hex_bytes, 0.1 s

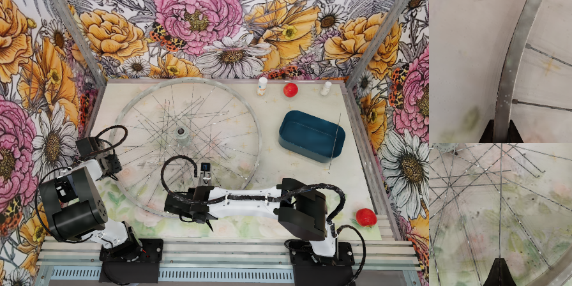R -31 847 312, 5 77 64, 100 -2 -6, 1. L -398 904 427, -11 88 46, 92 -9 39, 13. Camera 928, 0 86 51, 100 1 0

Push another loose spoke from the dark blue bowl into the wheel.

84E7FA86380D7FC7FAFFC800800800800800800EA7
